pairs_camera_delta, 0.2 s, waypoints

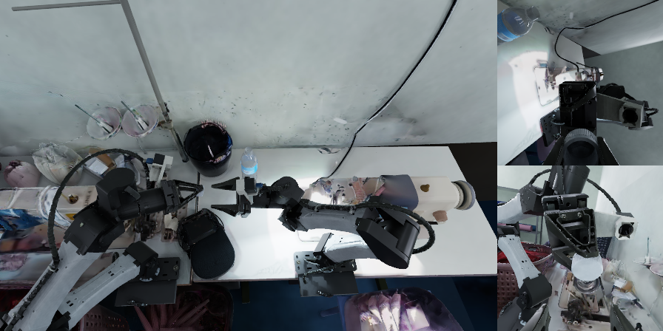R -88 82 706, -98 -6 -21, -3 -92 40, 53. L -131 64 678, 88 -19 45, 36 -37 -86, 29. Camera 924, 0 -54 -84

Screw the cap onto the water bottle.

R: position x=+4 y=-15 z=-27 rotation rx=+2.8 ry=-4.2 rz=+3.8 grip=-1 | L: position x=-2 y=-6 z=-17 rotation rx=+3.7 ry=+2.4 rz=-1.0 grip=-11
